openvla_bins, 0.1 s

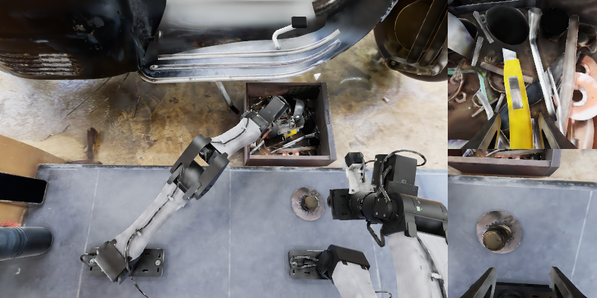R 297 129 648, 0 11 99, 100 -4 1, 60. L 205 -51 957, 53 13 84, 22 93 -29, 44. Camera 937, -1 -30 -95

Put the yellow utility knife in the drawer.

128 128 128 128 128 128 165 125 127 115 128 128 128 122
